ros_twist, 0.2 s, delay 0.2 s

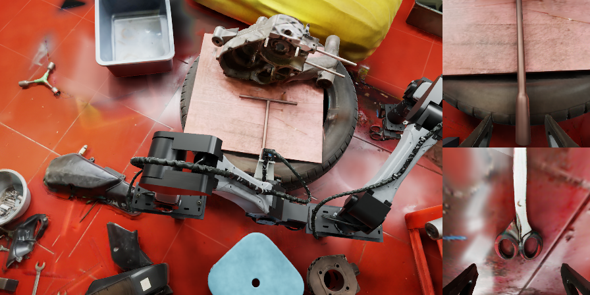R 403 -471 50, 0 1 -100, -100 0 0, 92. L 102 0 255, 71 1 -71, -2 -100 -4, 59. Camera -142 80 1066, 36 4 -93, 12 -99 0

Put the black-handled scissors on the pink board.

right_twist: {linear: {x: -0.002, y: 0.002, z: -0.020}, angular: {x: 0.00, y: 0.00, z: 0.00}}
right_gripper: {position: 0.093}
left_twist: {linear: {x: -0.003, y: 0.000, z: -0.026}, angular: {x: -0.02, y: 0.00, z: 0.00}}
left_gripper: {position: 0.058}
